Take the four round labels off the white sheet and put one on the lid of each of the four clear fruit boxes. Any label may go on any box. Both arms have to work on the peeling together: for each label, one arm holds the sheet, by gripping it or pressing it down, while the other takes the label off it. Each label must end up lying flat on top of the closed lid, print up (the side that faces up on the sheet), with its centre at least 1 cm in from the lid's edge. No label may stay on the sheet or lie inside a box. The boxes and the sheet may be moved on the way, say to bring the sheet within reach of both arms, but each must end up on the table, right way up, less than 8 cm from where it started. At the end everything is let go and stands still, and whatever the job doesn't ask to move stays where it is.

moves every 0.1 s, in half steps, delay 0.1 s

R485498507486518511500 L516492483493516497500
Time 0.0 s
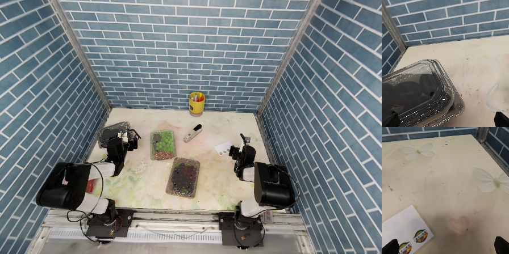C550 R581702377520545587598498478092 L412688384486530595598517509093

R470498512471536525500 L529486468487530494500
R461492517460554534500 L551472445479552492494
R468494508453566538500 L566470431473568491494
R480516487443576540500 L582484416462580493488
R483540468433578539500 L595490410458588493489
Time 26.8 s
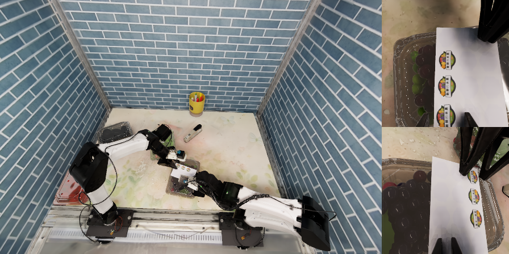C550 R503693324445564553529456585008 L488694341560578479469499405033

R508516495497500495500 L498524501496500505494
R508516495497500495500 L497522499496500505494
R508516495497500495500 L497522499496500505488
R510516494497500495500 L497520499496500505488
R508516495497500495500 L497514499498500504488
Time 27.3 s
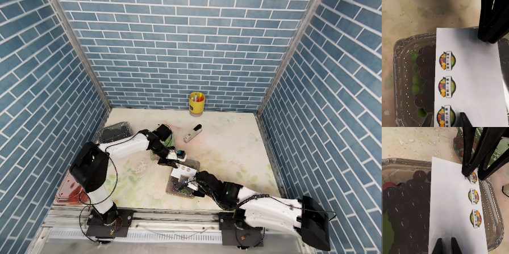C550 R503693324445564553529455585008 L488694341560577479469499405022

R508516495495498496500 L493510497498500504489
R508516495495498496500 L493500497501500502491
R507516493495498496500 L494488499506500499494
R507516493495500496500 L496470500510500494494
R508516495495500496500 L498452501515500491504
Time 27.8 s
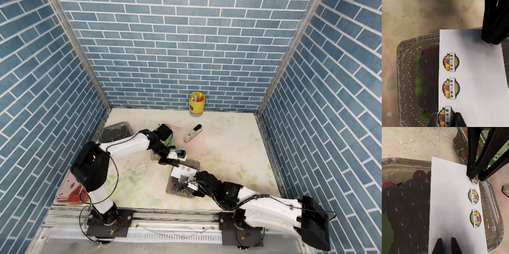C550 R503693324445564553529455584008 L489694342560577480469499405016

R508516495495500496500 L498454501515500491500
R508516495495498496500 L497460499514500492500
R508516495495498496500 L496474498508500495500
R507516493495498496500 L496484498505500497500
R507516493495500496500 L495484496
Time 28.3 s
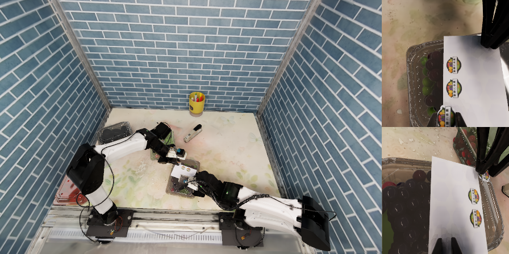C550 R503693324445564553529455584008 L489690343562576484469505405016

R508516495495500496500 L495484496
R508516495495500496500 L497486495
R507516493495498496500 L497490495
R507516493495498496500 L498498497
R508516495495500496500
R508516495495500496500
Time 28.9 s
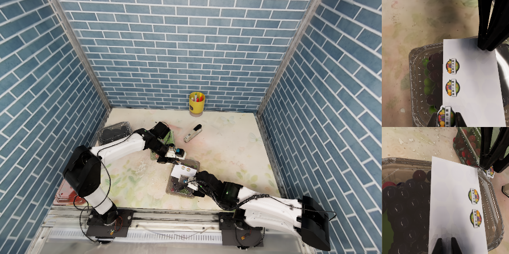C550 R503693324445564553529455584008 L488688342563576485469507405016

R507516493495500496500
R507516493495498496500
R508516495495498496500 L488476507500482500507
R507516493495498496500 L476450515497466499500
R507516493495500496500 L435442540497446499500
R507516493495500496500 L401446561496434498500
R508516495495500496500 L367478578493426500500
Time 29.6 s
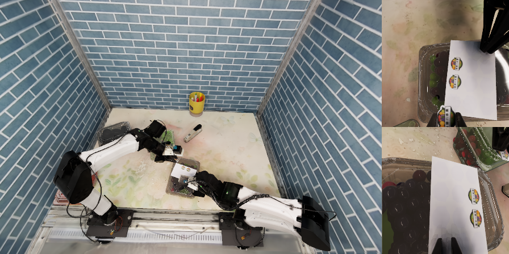C550 R503693324445564553529455584008 L484681344566575496483509402016

R508516495495500496500 L357500581489428502500
R507516493495500496500 L359508580491432501500
R507516493495498496500 L361504579493436500500
R507516493495500496500 L361502579494436499500
R507516493495498496500 L361498579496436498500
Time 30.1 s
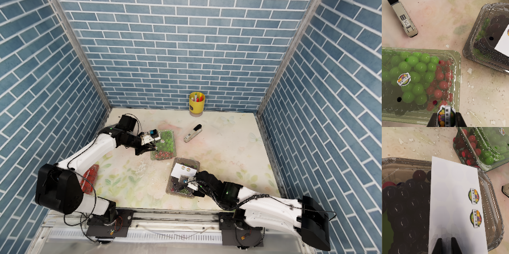C550 R503693324445564553529455584008 L454680360561576524531505405016

R508516495495498496500 L359498580498436497500
R508516495495500496500 L357498581498434497500
R507516493495500496500 L357500584498434497500
R507516493495500496500 L356502590496434498500
R508516495495500496500 L355496597499434498500
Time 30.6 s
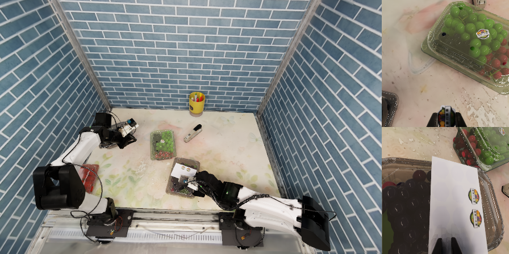C550 R503693324445564553529455584008 L425680374546576545569501427016

R508516495495500496500 L350490600502434499500
R508516495495500496500 L351492597503434501500
R507516493495500496500 L349496594503436501500
R507516493495500496500 L374514581503448501500
R508516495495500496500 L396530567503460501500
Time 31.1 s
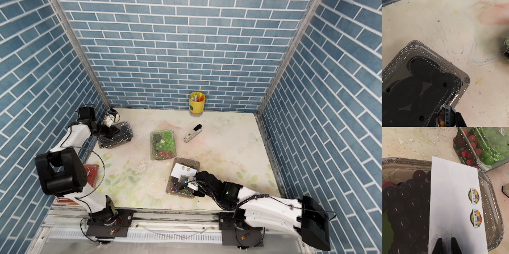C550 R503693324445564553529455584008 L398682389525577558592500460016

R508516495495500496500 L432540547503476501500
R507516493495500496500 L452538537503486501500
R507516493495500496500 L467526530506492501500
R507516493495498496500 L473524524506494501500
R508516495495500496500 L478526518503494501500
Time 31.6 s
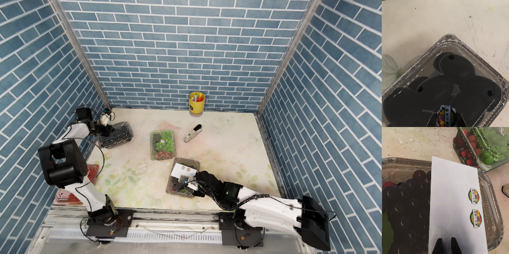C550 R503693324445564553529455584008 L388688395518578561596500471016

R508516495495500496500 L484532512497496499500
R507516493495500496500 L486536508494496499500
R507516493495498496500 L487536506494496499500
R508516495495500496500 L487528506496496498514
R508516495495500496500 L487524506497496499508
